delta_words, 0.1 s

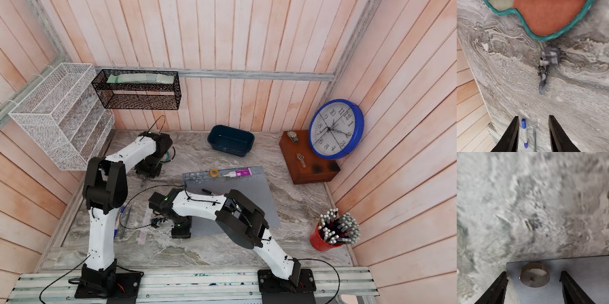R -136 838 286, 4 100 -1, -2 1 100, 58. L -346 780 500, -50 86 -3, 86 50 0, 32. Camera 853, 3 77 64, 100 -4 0

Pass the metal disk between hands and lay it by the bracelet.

R left 6 down 3 away 1 tipleft 1 close 1 L open 1
